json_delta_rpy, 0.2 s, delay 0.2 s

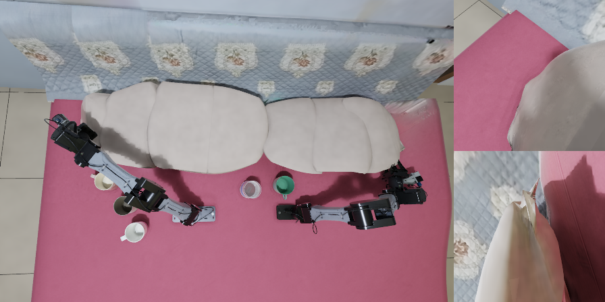R 238 -667 149, 96 -19 -21, -23 -12 -97, 33. L 360 715 184, 54 48 -69, 67 -74 1, 0. Camera 117 200 1220, 15 -9 -98, -1 -100 9

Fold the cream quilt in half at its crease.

{"right": {"position": {"x": 0.5, "y": -0.8, "z": -1.4}, "rotation": {"roll": 0.3, "pitch": 0.2, "yaw": -0.1}, "grip": 0.00}}
